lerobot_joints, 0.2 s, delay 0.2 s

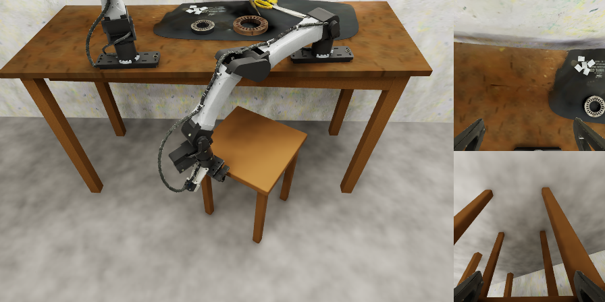R joints 123 190 137 -49 5 -20, -218 57 -317, 18 -13 -98, 60 80 1, 93. L joints 13 77 100 -85 7 10, 273 355 312, 46 -2 -89, 2 -100 3, 93. Camera -881 0 539, 67 0 -75, -2 -100 -2
{"right_j1.pos": 122.7, "right_j2.pos": 189.8, "right_j3.pos": 136.8, "right_j4.pos": -48.9, "right_j5.pos": 5.0, "right_j6.pos": -20.0, "right_grip.pos": 100, "left_j1.pos": 13.5, "left_j2.pos": 77.4, "left_j3.pos": 99.6, "left_j4.pos": -85.2, "left_j5.pos": 6.9, "left_j6.pos": 10.4, "left_grip.pos": 100}

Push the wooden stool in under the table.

{"right_j1.pos": 125.5, "right_j2.pos": 189.4, "right_j3.pos": 134.9, "right_j4.pos": -43.3, "right_j5.pos": -0.3, "right_j6.pos": -19.9, "right_grip.pos": 100, "left_j1.pos": 13.5, "left_j2.pos": 77.4, "left_j3.pos": 99.6, "left_j4.pos": -85.2, "left_j5.pos": 6.9, "left_j6.pos": 10.4, "left_grip.pos": 100}
